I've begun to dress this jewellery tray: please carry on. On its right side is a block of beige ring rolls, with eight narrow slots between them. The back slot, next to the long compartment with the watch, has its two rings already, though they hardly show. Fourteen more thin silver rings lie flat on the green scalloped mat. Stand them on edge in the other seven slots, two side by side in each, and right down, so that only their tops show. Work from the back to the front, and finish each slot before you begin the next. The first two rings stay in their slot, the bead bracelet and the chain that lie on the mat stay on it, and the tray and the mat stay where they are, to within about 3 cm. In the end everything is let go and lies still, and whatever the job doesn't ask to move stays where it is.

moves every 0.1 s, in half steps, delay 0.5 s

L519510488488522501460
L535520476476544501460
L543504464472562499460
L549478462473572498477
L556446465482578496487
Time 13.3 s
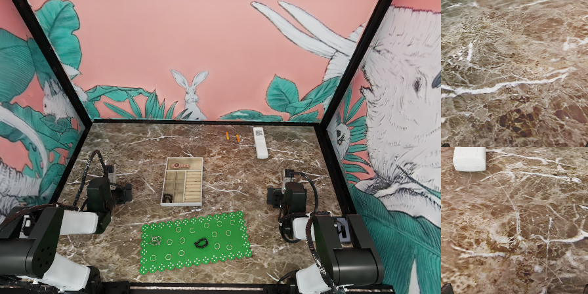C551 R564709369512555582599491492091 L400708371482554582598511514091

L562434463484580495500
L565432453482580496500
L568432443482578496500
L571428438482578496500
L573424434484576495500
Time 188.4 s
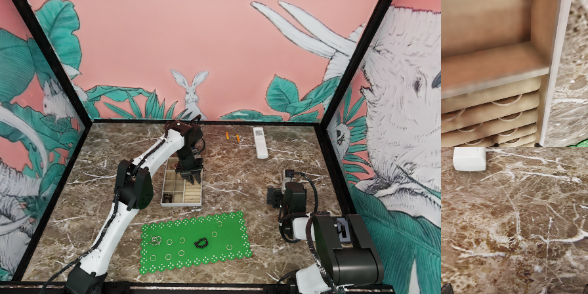C551 R564709369512556582599491492091 L477716375523593471597475499024

L501464512513500497500
L501470514513500497500
L500472513510500497500
L500472513510500497500
L503472513510500497500
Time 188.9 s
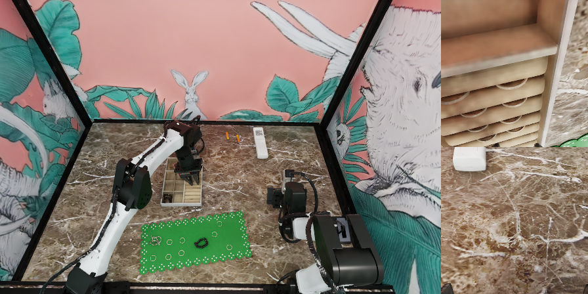C551 R564709369512556582599491492091 L477714374523593470597476499024

L503474510510500497500
L503478510509500498500
L502488509506500498500
L501502504
L502506503
L501506502
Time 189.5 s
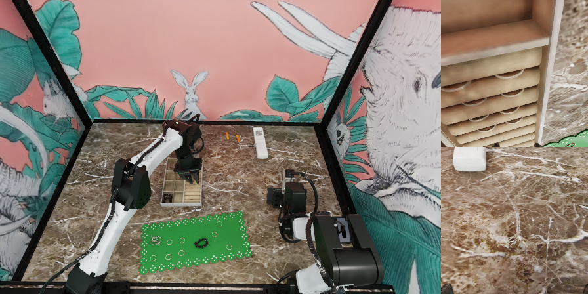C551 R564709369512556582599491492091 L476712374523593471597476499024

L500506500
L500506500
L500506500
L500506500
L500506500
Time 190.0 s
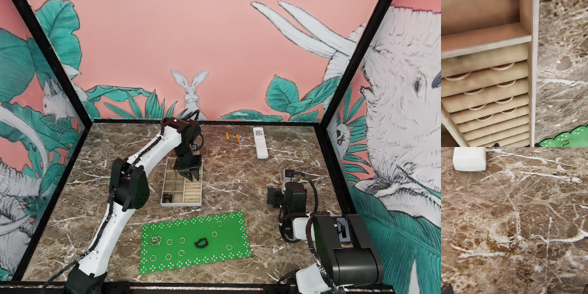C551 R564709369512556582599491492091 L477709375524594475597475498024

L500506500
L500504500
L494496502507494510505
L489488506515488519505
L481480492527478535500
L480460480538472544500
L484444457555466549500
L490436450570464549500
L489446436581462544500
L489454433590462539500
L487462427598466526500
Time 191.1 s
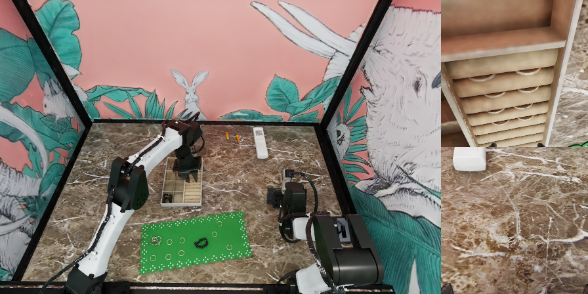C551 R564709369512556582599491492091 L474711374514597479599487503028

L490464424604472514500
L488466418608480496500
L493464415608488483500
L493472415601500474500
L494478416593508470500
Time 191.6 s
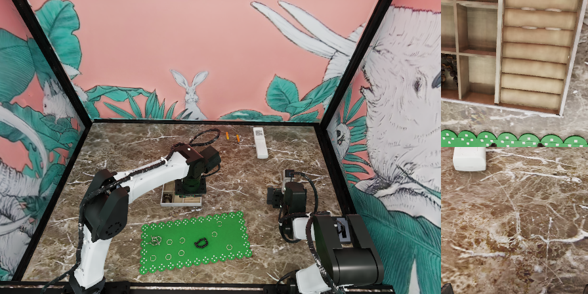C551 R564709369512556582599491492091 L473702353483597516598514515028

L489492430577514472500
L488498438563518477500
L488502458548516484500
L488504471537514492500
L487508487526510501500
